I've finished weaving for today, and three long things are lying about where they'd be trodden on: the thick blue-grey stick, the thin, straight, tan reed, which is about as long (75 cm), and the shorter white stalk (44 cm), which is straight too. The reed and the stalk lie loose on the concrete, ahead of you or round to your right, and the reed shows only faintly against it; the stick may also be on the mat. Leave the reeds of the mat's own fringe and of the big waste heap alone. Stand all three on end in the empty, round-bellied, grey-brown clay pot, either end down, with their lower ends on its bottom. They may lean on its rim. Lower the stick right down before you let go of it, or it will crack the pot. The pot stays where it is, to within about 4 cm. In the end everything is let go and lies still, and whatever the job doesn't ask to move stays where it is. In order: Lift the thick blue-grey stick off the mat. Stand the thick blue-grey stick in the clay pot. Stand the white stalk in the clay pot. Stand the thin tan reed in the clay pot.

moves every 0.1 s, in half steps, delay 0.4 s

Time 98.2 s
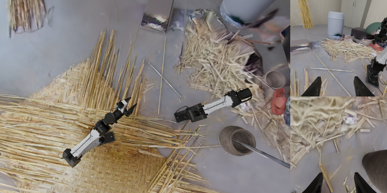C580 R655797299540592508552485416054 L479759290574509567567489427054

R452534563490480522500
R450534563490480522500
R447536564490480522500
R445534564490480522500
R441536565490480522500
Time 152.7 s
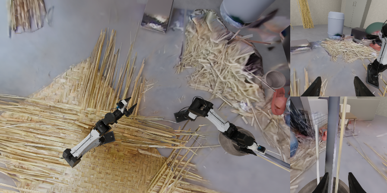C580 R672770210581524446445496417034 L479759290574509567567489427054

R458508534505498505500
R465502530
R470500525
R478504521
R480506519
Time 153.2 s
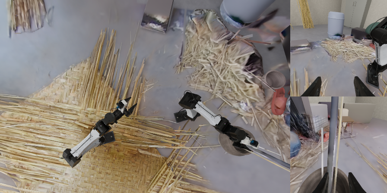C580 R662767216580522445444496417034 L479759290574509567567489427054

R483504518
R485502517
R485500517
R485502517
R489502516
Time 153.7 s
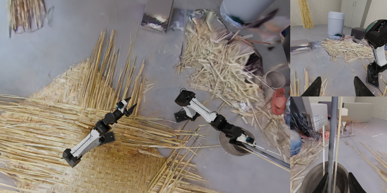C580 R657766219580523444444496418034 L479759290574509567567489427054

R495502511
R499504510
R502504509
R502502507
R502500507
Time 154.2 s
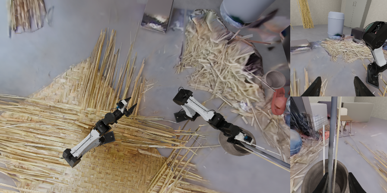C580 R654765221580523444443496418034 L479759290574509567567489427054

R502500507
R500500506
hold
hold
hold
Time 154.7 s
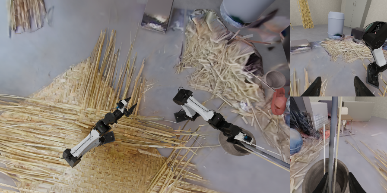C580 R654766221580524445444496417034 L479759290574509567567489427054

hold
hold
hold
hold
hold
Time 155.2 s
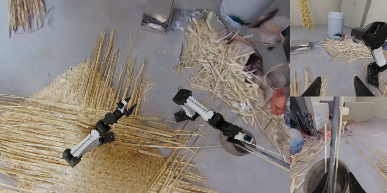C580 R654766222581524446445497417034 L479759290574509567567489427054

hold
hold
hold
hold
hold
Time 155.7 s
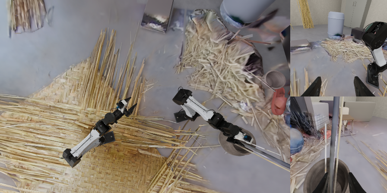C580 R654766222581524446445497417034 L479759290574509567567489427054

hold
hold
hold
hold
hold
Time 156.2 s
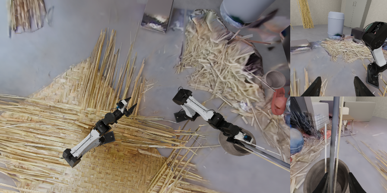C580 R654766222581524446445497417034 L479759290574509567567489427054

done
